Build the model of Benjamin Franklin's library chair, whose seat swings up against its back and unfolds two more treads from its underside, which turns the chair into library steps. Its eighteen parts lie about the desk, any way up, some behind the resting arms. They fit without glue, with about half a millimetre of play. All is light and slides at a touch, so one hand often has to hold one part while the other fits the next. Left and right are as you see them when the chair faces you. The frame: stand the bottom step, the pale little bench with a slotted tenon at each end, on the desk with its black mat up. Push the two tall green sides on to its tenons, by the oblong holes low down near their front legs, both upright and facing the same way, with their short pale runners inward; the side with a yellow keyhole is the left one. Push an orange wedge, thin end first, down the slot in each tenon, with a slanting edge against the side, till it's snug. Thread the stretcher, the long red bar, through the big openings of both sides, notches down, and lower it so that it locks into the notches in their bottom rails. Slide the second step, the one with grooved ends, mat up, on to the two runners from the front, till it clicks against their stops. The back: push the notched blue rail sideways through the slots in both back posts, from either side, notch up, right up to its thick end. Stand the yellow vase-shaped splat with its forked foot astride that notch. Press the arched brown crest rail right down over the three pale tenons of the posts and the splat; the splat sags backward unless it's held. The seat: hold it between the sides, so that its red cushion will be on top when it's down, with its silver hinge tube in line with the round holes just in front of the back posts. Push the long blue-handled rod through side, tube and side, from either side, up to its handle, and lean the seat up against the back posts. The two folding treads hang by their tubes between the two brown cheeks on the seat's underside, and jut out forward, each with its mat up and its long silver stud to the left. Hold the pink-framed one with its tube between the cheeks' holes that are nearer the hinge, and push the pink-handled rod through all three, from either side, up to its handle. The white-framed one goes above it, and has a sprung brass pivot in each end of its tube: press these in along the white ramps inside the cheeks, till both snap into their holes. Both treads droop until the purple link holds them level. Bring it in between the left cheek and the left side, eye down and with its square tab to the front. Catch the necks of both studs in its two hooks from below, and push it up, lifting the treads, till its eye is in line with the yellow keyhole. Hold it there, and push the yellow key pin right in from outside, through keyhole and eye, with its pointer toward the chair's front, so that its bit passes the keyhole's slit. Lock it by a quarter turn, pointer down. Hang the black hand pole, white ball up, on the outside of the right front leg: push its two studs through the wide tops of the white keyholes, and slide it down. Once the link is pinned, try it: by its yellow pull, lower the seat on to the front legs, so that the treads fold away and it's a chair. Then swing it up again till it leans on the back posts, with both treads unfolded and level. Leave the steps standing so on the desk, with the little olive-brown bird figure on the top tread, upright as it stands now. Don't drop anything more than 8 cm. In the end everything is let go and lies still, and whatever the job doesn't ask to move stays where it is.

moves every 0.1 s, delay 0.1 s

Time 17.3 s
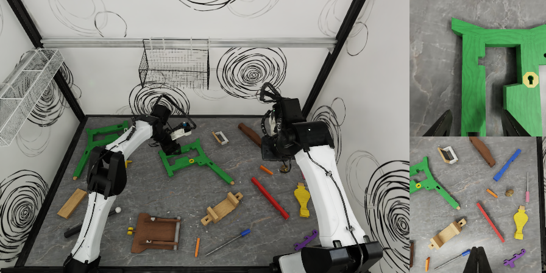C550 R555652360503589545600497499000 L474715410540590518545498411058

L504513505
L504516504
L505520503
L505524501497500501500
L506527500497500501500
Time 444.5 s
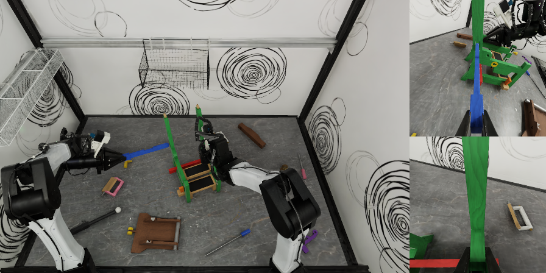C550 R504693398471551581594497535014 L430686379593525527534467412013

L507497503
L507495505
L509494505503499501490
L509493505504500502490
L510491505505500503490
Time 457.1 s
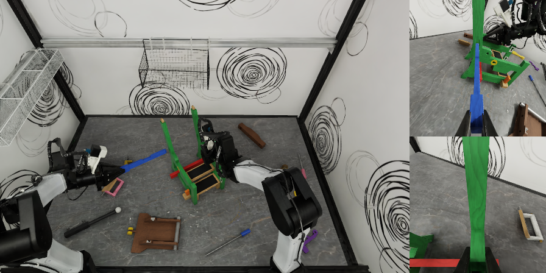C550 R502693398457551575586497551014 L431686365587526542549466419013

L500498501
L500498501
L500498501
L500498501
L500498501
L500499501
L499499501
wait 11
L501500501
L502500502
L502500502
L502500502
L503500502
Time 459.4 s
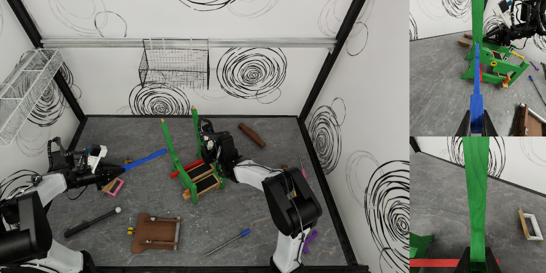C550 R502693398457551575586497551014 L432685366587525542549467419013

L503501502500499500490
L503501502
L502502501
L503504499
L503505498
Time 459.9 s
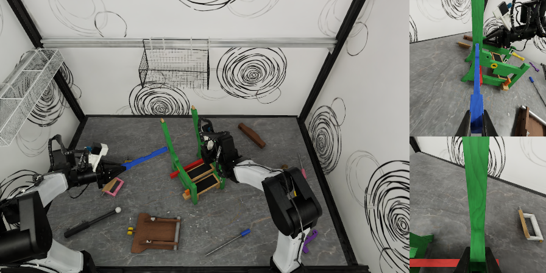C550 R502693398457551575586497551014 L432684367587525542548468419013

L503505497
L502505497
L501505497
L501505497
L501506497
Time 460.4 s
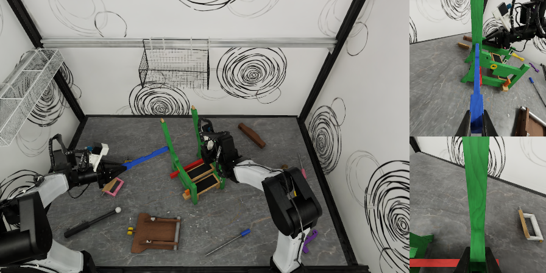C550 R502693398457551575586497551014 L433684367587524542548468419013

L501506497
L501506497
L501506497
L501506497
L501505498
L500503500
hold
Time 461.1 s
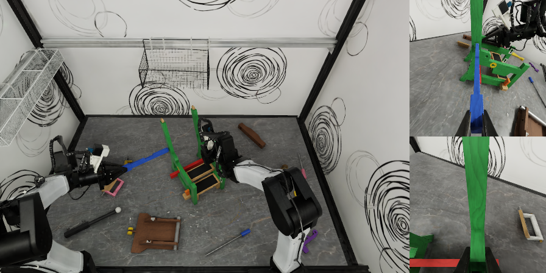C550 R502693398457551575586497551014 L433685366587525542548467419013

hold
hold
hold
hold
hold
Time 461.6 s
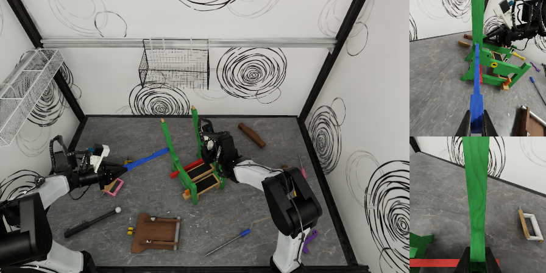C550 R502693398457551575586497551014 L433686366587525543549467419013

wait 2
L500499500
L501499501
hold
L502500502
L501500502
L502500502
L501500502
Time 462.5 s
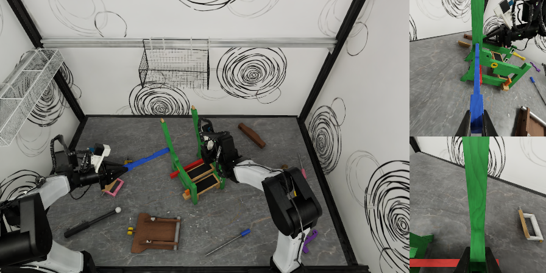C550 R502693398457551575586497551014 L434686367587525543549467419013

L502500501
L502500502
L502500501
L501500502
L501500502
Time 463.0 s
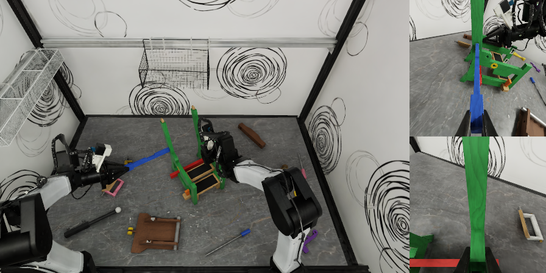C550 R502693398457551575586497551014 L435686367587526542549467419013

L501500502
L502500502
L502500502
L502500502
L502500502
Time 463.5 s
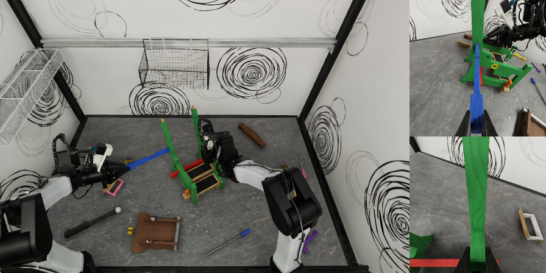C550 R502693398457551575586497551014 L435686368587526543549467420013

L502499501
L502500501
L502500501
hold
hold
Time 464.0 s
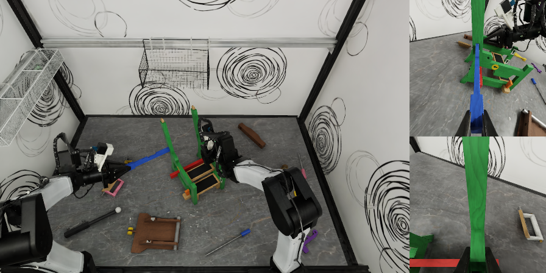C550 R502693398457551575586497551014 L436686368587526543550467420013

hold
hold
L502500502
L504499504
L505499505
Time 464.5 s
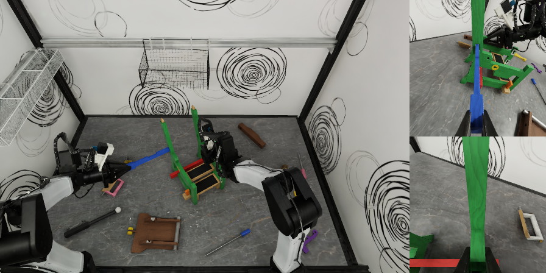C550 R502693398457551575586497551014 L437686368587526543550467420013

L506500505
L506500505
L506500506
L506500506
L506500506
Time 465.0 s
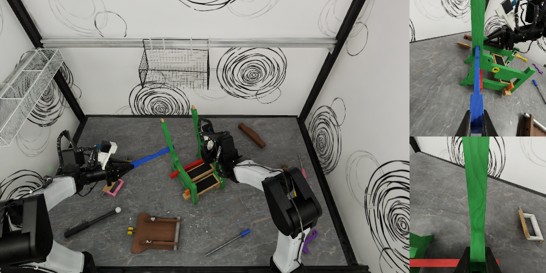C550 R502693398457551575586497551014 L439685370586526543550467420013

L506500506
L506500506
L507501507
L507501507
L507501507
